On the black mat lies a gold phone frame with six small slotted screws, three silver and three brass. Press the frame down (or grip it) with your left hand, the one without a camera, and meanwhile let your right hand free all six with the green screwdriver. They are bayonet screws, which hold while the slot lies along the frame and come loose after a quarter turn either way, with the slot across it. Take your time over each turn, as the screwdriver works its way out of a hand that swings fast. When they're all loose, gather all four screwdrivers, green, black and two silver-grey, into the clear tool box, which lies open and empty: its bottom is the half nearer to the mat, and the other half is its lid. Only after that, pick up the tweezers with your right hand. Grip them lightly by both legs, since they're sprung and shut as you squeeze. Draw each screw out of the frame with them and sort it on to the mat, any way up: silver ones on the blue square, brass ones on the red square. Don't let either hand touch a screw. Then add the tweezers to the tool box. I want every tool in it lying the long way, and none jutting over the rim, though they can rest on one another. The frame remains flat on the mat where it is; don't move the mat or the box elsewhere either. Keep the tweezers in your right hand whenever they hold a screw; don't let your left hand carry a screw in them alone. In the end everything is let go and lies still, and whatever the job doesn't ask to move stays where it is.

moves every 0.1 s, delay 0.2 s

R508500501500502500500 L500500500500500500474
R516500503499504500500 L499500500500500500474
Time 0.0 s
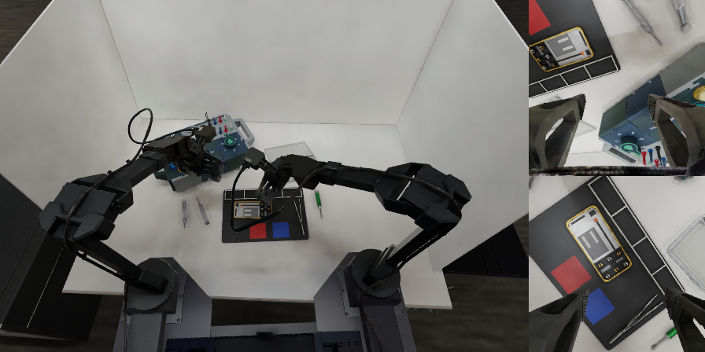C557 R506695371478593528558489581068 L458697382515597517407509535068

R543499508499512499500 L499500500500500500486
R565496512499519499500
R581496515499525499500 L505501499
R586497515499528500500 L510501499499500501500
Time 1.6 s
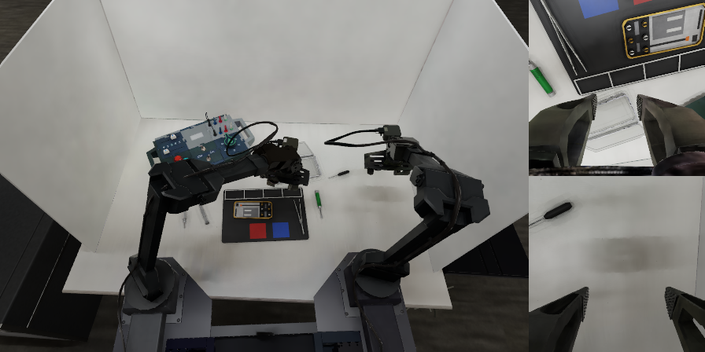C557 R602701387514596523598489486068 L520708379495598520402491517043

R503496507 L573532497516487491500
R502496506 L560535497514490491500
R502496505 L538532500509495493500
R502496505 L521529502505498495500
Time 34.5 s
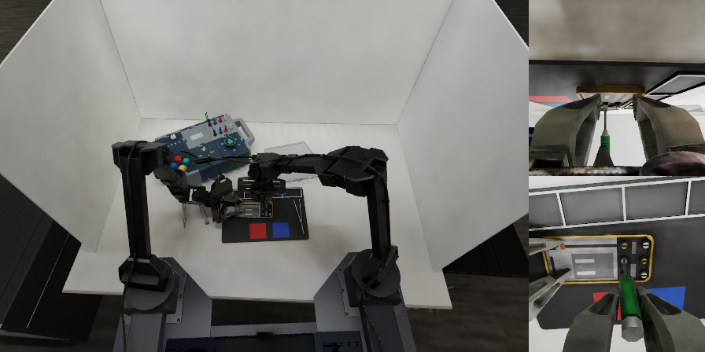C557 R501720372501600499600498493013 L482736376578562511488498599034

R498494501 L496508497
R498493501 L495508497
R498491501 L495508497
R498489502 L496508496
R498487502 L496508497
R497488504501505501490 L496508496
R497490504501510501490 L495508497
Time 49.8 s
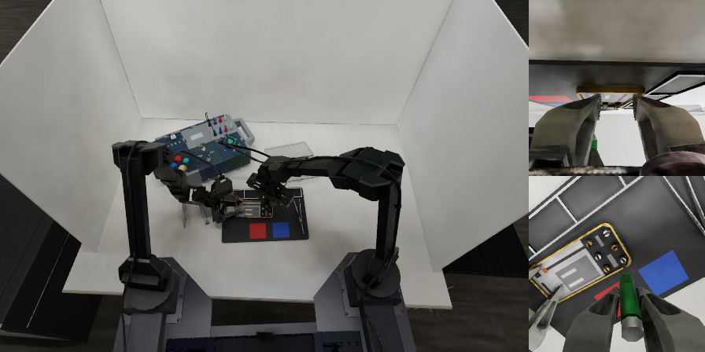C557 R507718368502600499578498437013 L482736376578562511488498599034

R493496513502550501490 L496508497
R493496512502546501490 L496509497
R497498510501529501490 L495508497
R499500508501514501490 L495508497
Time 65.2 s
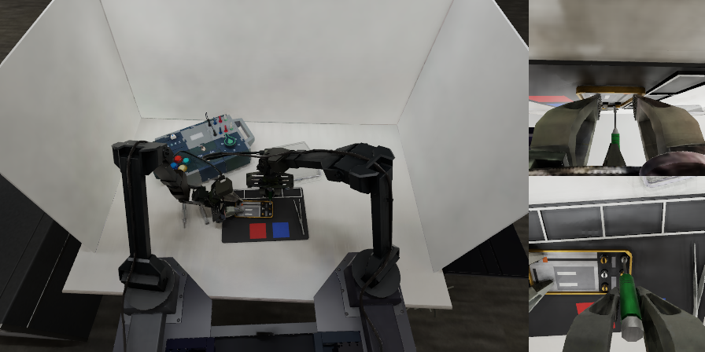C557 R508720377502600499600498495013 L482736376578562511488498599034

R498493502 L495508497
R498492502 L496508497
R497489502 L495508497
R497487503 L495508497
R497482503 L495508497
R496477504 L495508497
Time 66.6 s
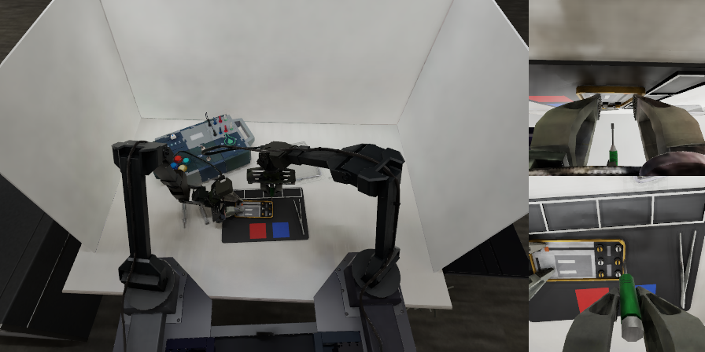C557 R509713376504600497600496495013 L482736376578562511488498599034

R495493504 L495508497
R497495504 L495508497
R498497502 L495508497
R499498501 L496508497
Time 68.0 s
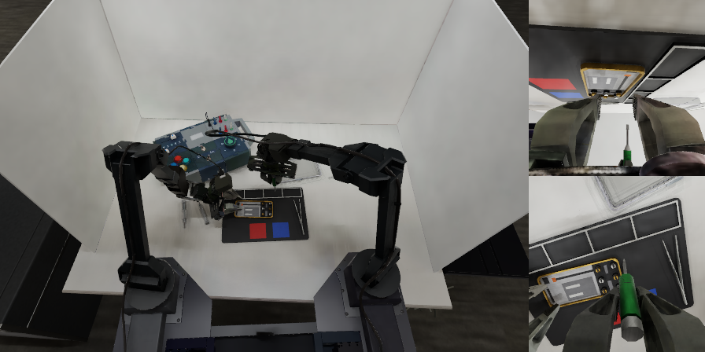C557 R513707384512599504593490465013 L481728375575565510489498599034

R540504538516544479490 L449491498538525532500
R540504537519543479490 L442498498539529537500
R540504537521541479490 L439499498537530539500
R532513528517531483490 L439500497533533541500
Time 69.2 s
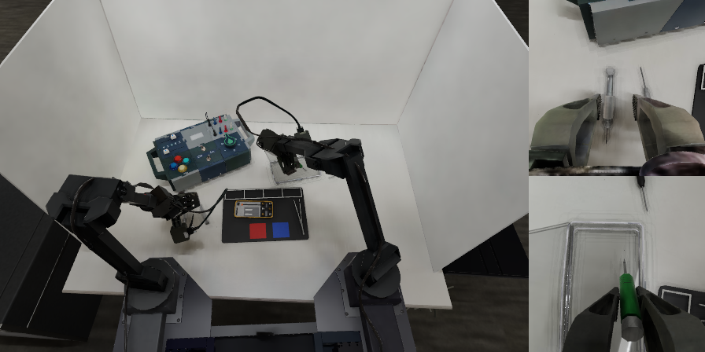C557 R534719409555583511518501402013 L431724372493587550598497520034

R505505497 L498518495499502500500
R505505497 L498510496
R505505497 L497505496
R504504497 L497503496
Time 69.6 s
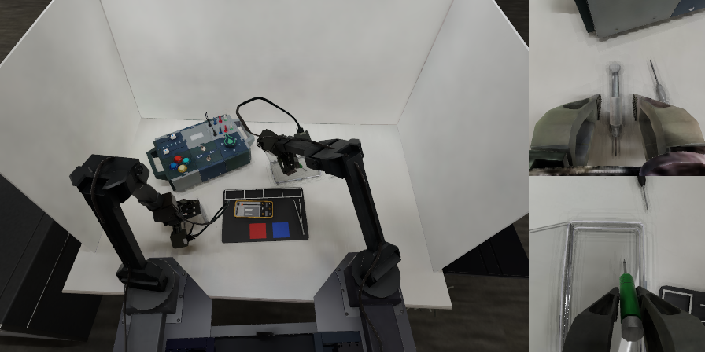C557 R534720409555582511518501402013 L430732372492586551599500516034

R504503498 L497502496
R502502498 L497502496
R502502498 L497502496
R501501498 L497501497
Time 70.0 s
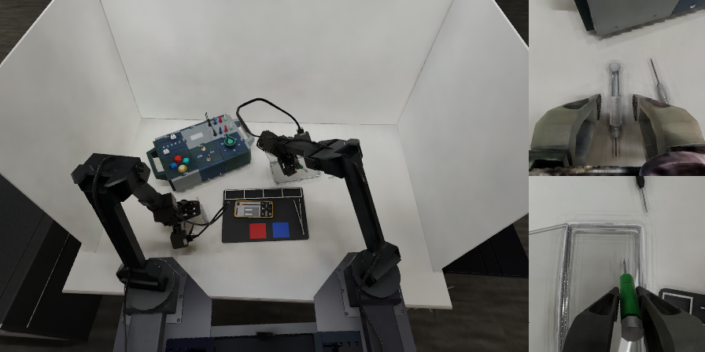C557 R535721409557582510518500402013 L430732372492586551599500515034

L498502496
L499501497
hold
hold
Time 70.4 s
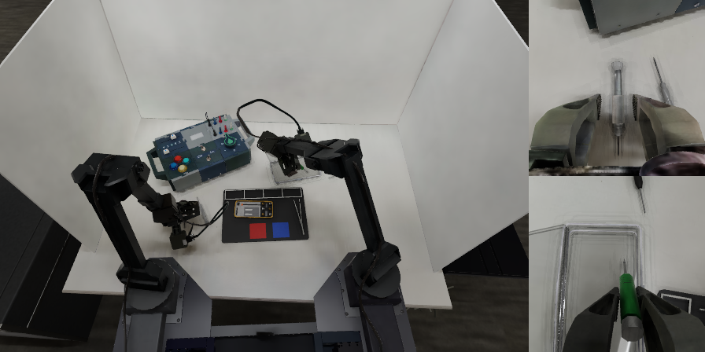C557 R535721408557581510518499402013 L430732372491586551599500516034

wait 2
R500501503
R500504505
R499506505
R499506506
R494507504
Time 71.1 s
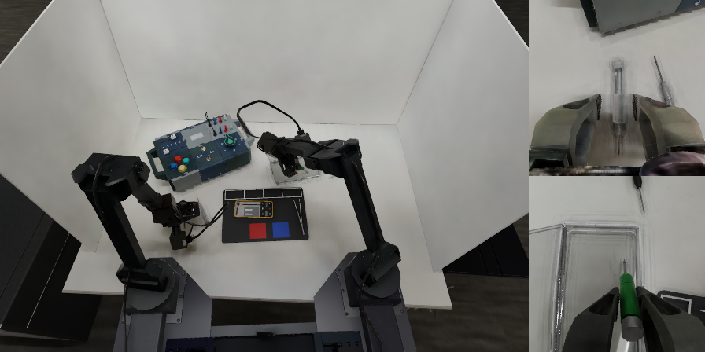C557 R536722408558581509518499402013 L429732371491586550599500516034

R490508504
R486509502
R485510502
R483513500
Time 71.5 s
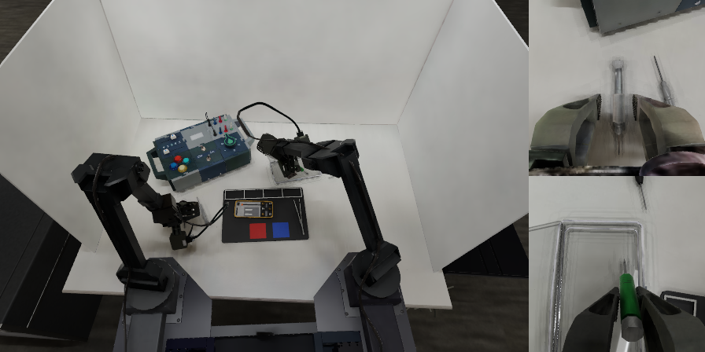C557 R536725409558581509517498401013 L429732371491586550599500516034

R483515500
R485516499
R486517499
R488516499
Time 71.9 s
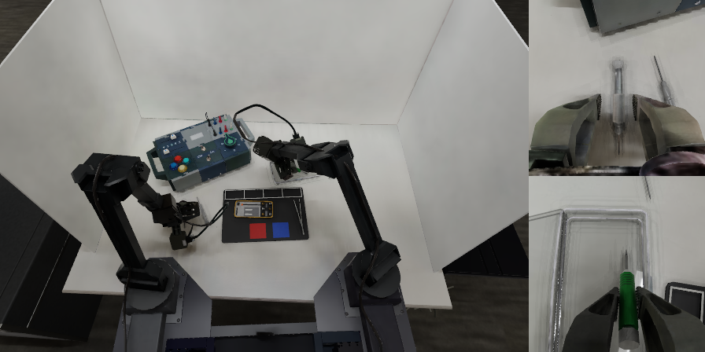C557 R533728409559580510517499402013 L429732371491586550599500516034

R489515499
R491512500
R492509501
R492506501
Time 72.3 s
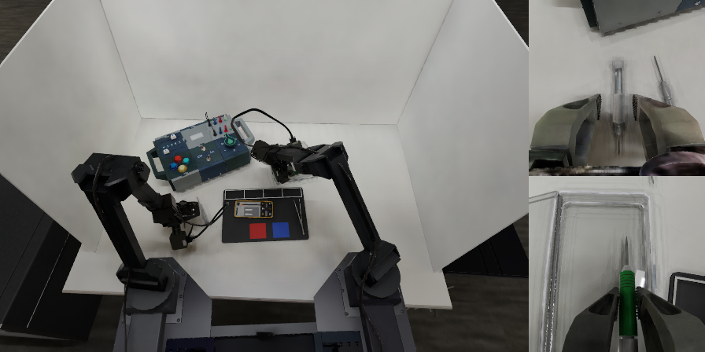C557 R531732408559580510517499402013 L429732371491586550599500516034

R493503501
R493502500
R493502501
R493502501
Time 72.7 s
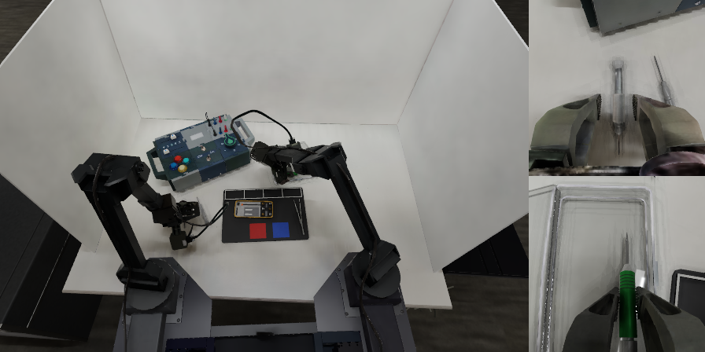C557 R530733408559580509517499402013 L429732371491586550599500516034

R494501500
R495501500
R496501500
R497500499
hold
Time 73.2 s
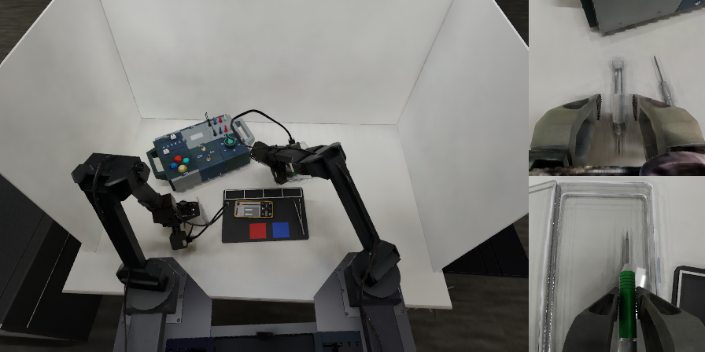C557 R529734409558581509517499401013 L429732371491586550599500516034

hold
hold
hold
hold
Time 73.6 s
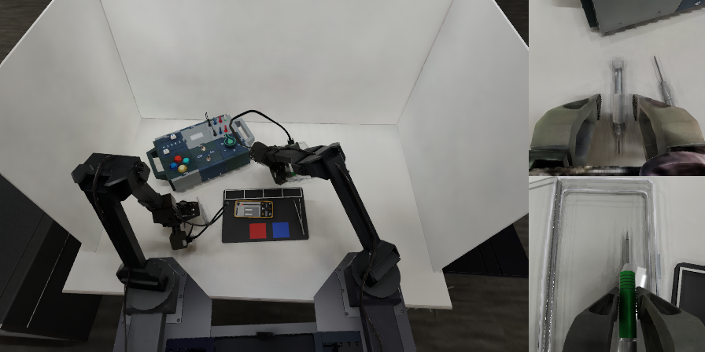C557 R528734408557581510518499402013 L429732371491586550599500516034

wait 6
R501499500500500500514 L499500500500500500509
R501499500500500500508 L499501500500500500509
R501500500500500500505 L500500501501501500505
R503500501
R503499501
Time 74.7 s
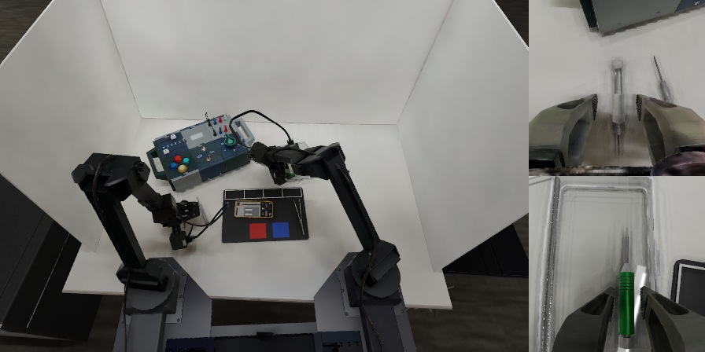C557 R528734408557582510518499402021 L430732371492586551599500516042

R502499501
R502494501
R502489501
R505470501499500501500
R507453501498499502500
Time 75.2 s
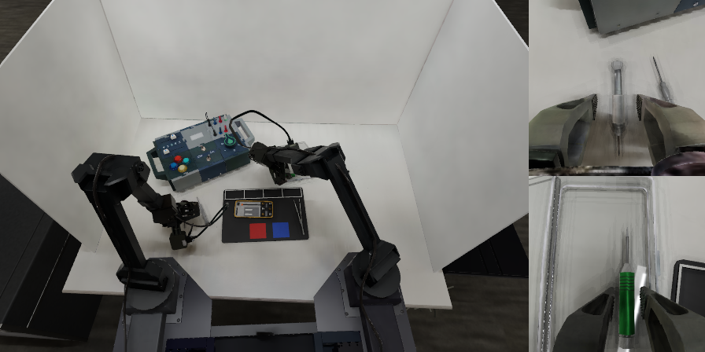C557 R528734408557582510518499402021 L430732372492586551599500515042

R530458501491498510500
R553473501484497518500
R577487503484498525500
R587494502488499529500
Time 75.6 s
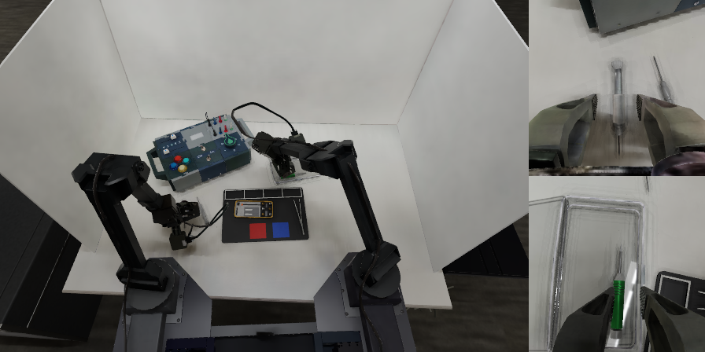C557 R532723407551586505523492403021 L429733371492586551599500515042

R586496501496499530500
R584498500502500529500
R569505500506501523500
R558514501508502517500
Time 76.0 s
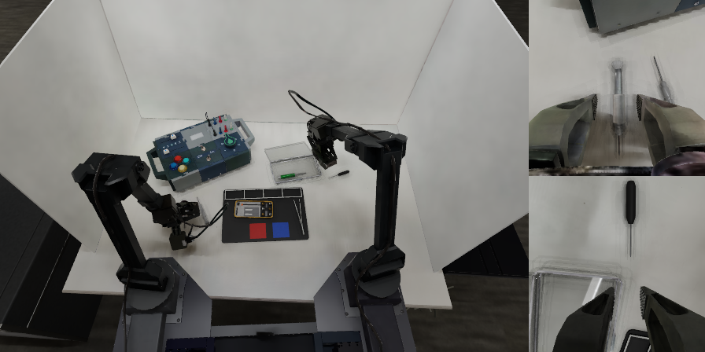C557 R562721409520598492532486406021 L429733371492586551599500515042

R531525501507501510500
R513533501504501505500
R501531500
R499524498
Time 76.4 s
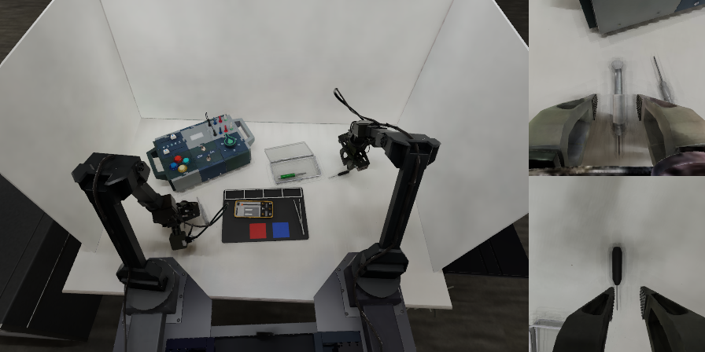C557 R581726410502600499532498405021 L429733371492586551599500515042

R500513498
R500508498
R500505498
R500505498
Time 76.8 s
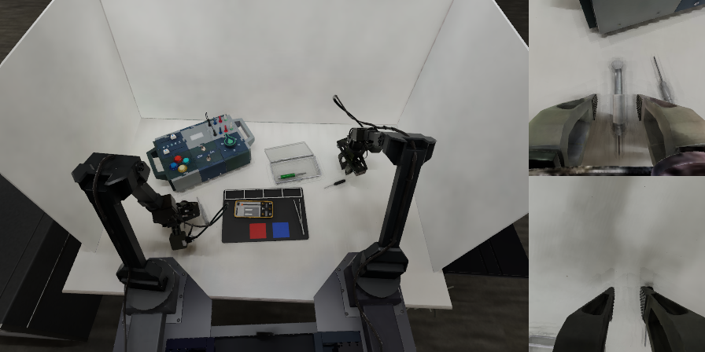C557 R581732410501600500532499405021 L429733371492586551599500515042

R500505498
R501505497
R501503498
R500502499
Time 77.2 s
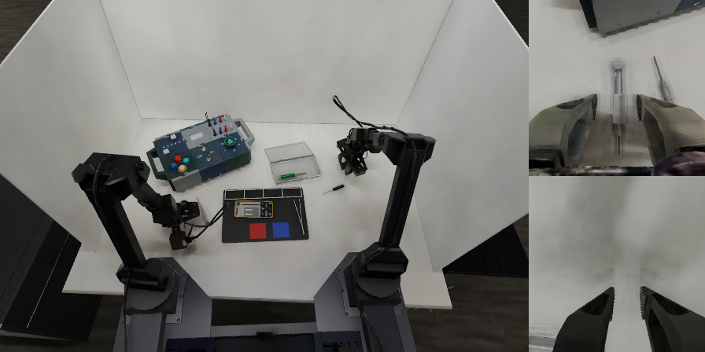C557 R580733410500600499533499405021 L429733371492586551599500515042

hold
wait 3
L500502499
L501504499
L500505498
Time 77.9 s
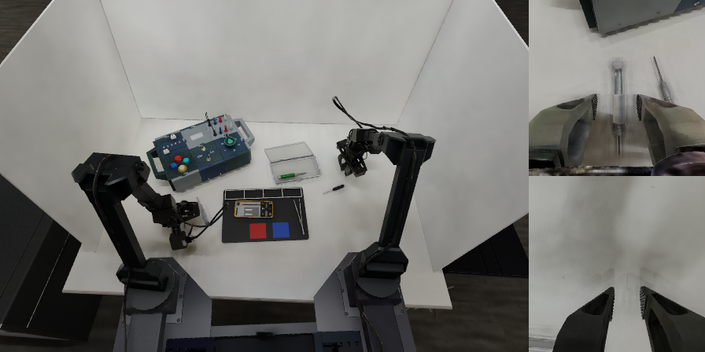C557 R580734409500600499533499405021 L429733371492586551599500515042

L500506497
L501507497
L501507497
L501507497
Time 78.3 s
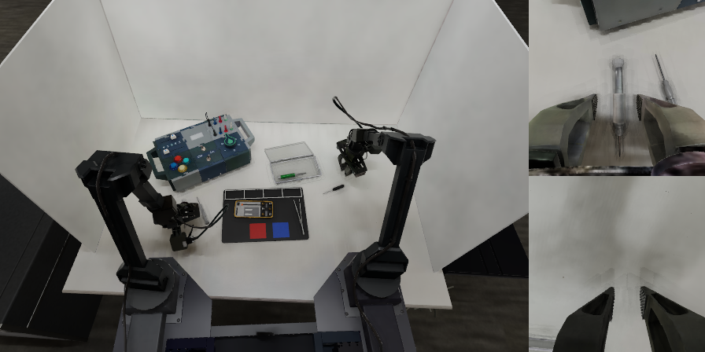C557 R580734409500600499533499405021 L429734371492585551599500516042

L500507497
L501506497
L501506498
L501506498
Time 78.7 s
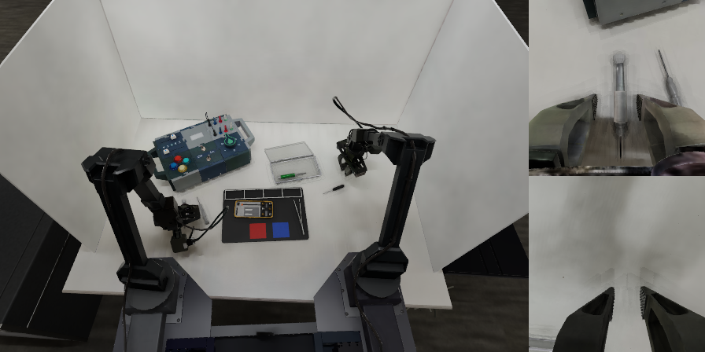C557 R580734409500600499533499405021 L429737371491585551599500516042

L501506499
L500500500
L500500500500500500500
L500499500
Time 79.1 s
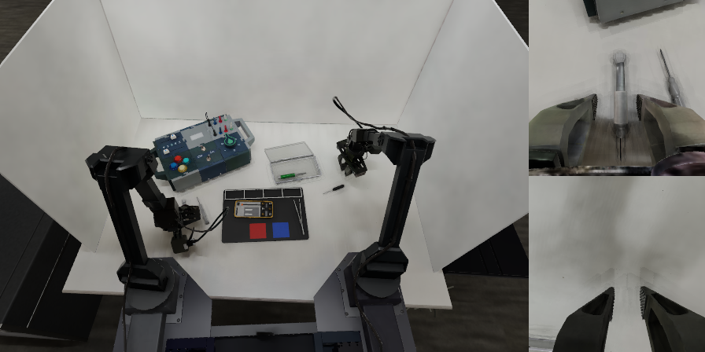C557 R580734409500600499533499405021 L429738371491585552599500516042

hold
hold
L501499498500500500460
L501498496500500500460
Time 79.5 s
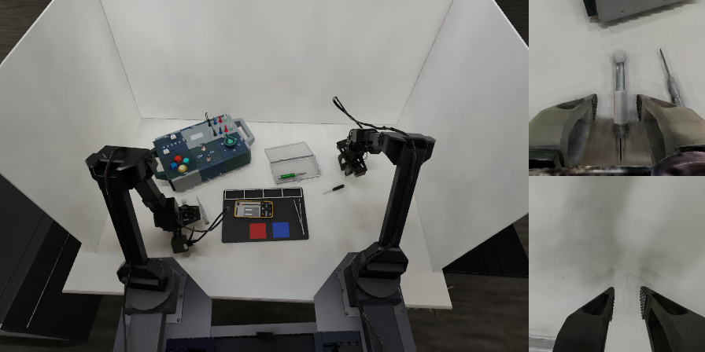C557 R580734409500600499533499405021 L429738371491585552599500516042

L501498495500501500473
L501498497500501500487
L501499498500500500488
L501499499500500500488
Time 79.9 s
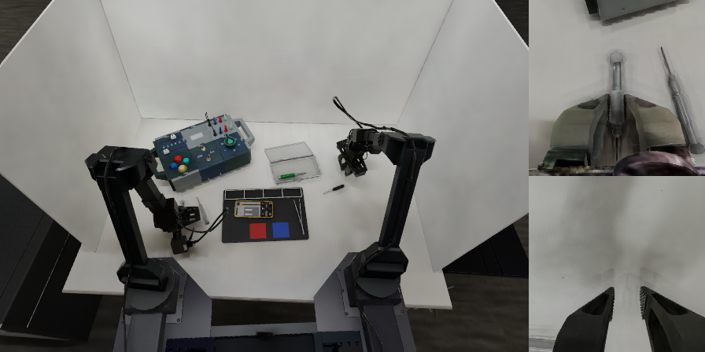C557 R580734409500600499533499405021 L429737370491585552599500516014

hold
L501499499
R500496500 L501494500500501502490
R500490501 L501490500500502503490
R499477499 L501475500499502504490
R498464499 L500463500499502505490
R490468482502498499500 L512458504499504498490
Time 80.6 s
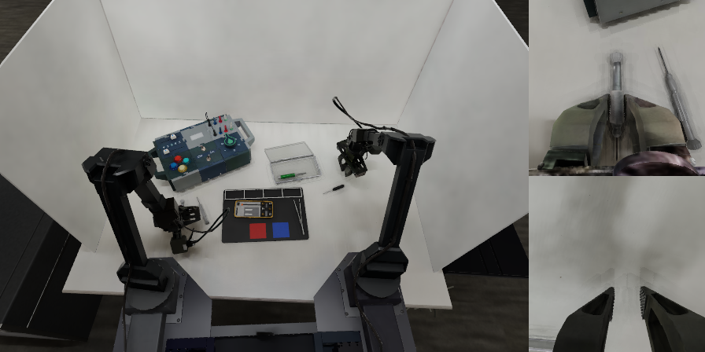C557 R580733409500600498533498405021 L429735370490585552599503515014

R480480464502496499500 L524460507499506491490
R476493461501495500500 L548474518497517489490
R476500465501495500500 L569485529496526490490
R484514479501497500500 L581493533495533493490
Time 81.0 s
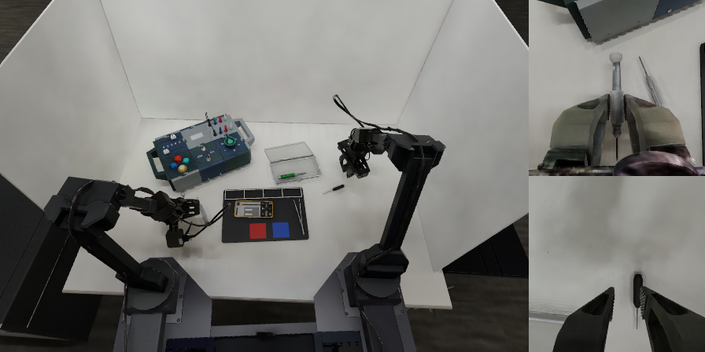C557 R578725400500600498534498406021 L434721370496586550600502505014

R492524491 L585498534495536495490
R496523498 L585499535496536497490
R497517498 L585499535497536497490
R498509498 L585498535499535497490
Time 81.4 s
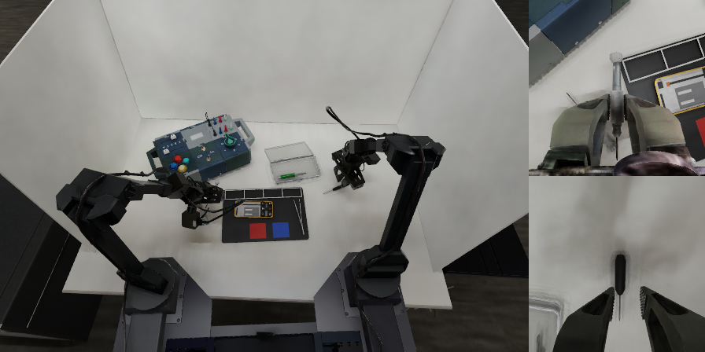C557 R574730394500600499537499407021 L461719381522588541594492467014

R498504498 L584498535500534497490
R498502498 L585498534502533498490
R498502498 L585497535503533499490
R498502498 L586496535505533499490
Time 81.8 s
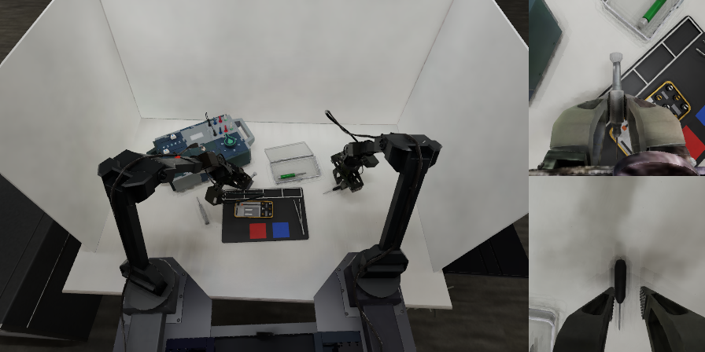C557 R574733394500600500537500407021 L490719393539588526571489431014

R498502498 L586495535507532499490
R497502498 L582498534509529498490
R497501499 L578500532510527498490
R498500499 L555513523509519498490
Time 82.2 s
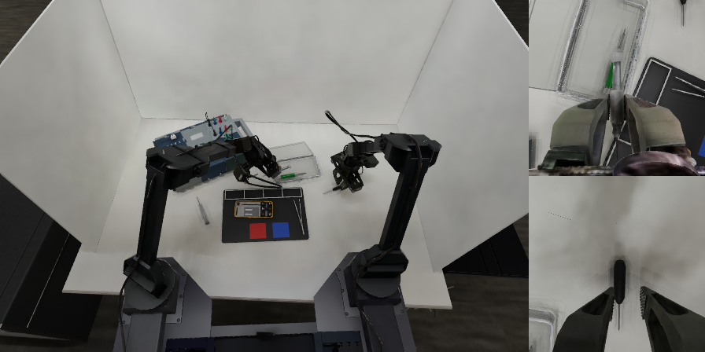C557 R573733393500600499537499407021 L519721405546588513539493408014

L533522515507511498490
L515517512504504498490
L509507511503501498490
L507496509503501497490
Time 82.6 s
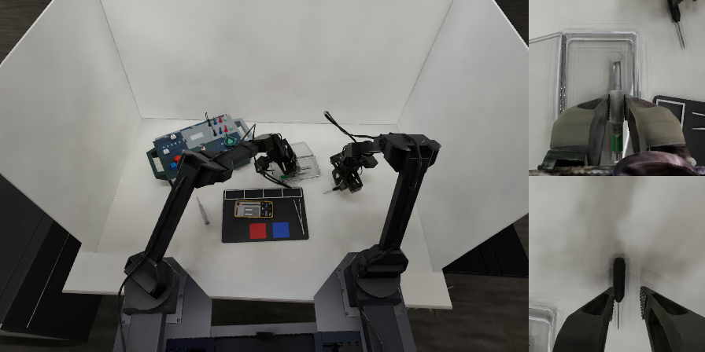C557 R573734393500600499538499407021 L535729411548587508518499402014

L506491509503501497490
L506489509503500498490
L505488509503500498490
L505488508503500498490
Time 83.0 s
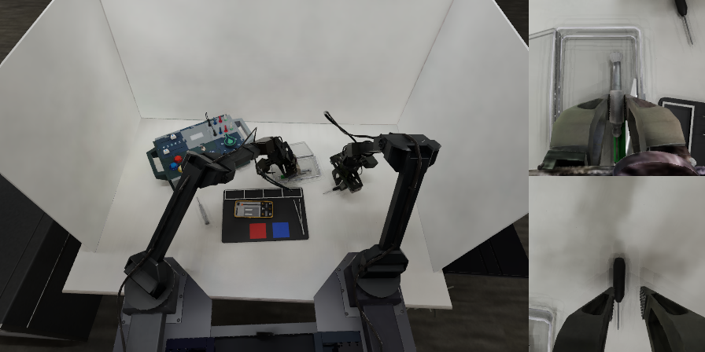C557 R573734393500600499538499407021 L535732411549587508517499402014

L505488508503500498490
L505489507502500498490
L503492505
L501494503
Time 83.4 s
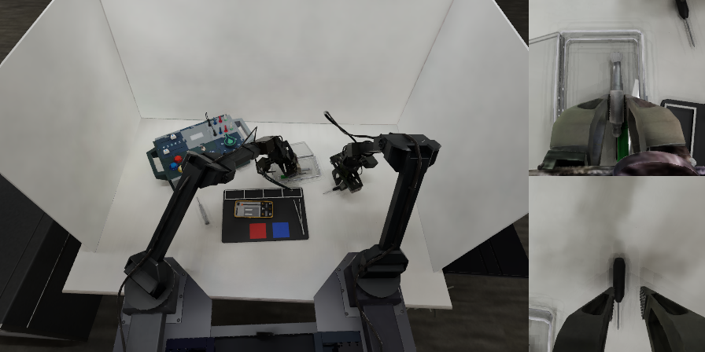C557 R573734393500600499538499407021 L536731412549587509517500401014

L500497502
L501497501
L501497501
L500498500
L500498500
L500498500
L500497501
hold
L499501500
L499504499
L497505499
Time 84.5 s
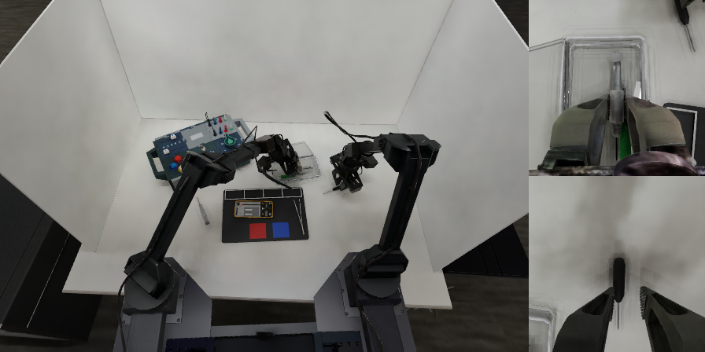C557 R573734393500600499538499407021 L537730413550586509517501401014

L497507498
L496510498
L495510498
L495512497
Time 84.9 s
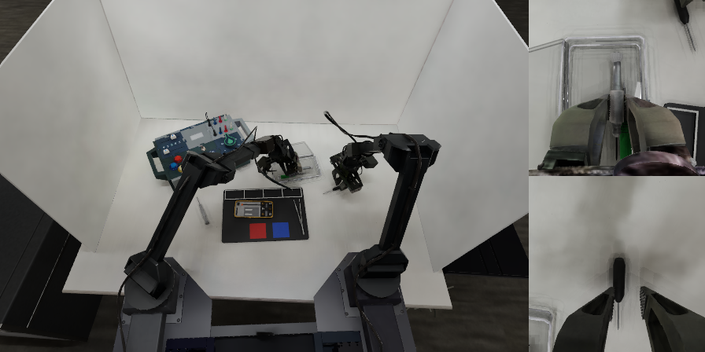C557 R573734393500600499538499407021 L537731413551586510517502401014

L496513498
L496514498
L496516498
L495516497
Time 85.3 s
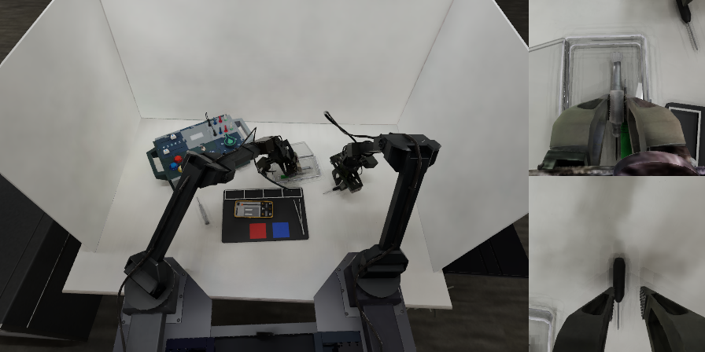C557 R573734393500600499538499407021 L537731413551585511517502401014

L495516497
L496514496
L495515496
L495514497
